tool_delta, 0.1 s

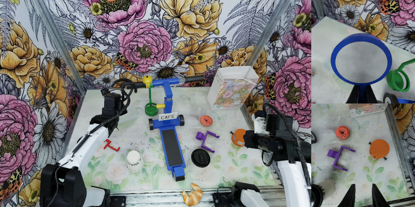R 407 622 325, 8 81 58, 99 1 -14, 26. L -201 645 518, -11 56 82, 91 -27 31, 11. Camera 860, 0 77 64, 100 0 0

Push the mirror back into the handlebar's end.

R500500500500500500501 L569508487490536496489
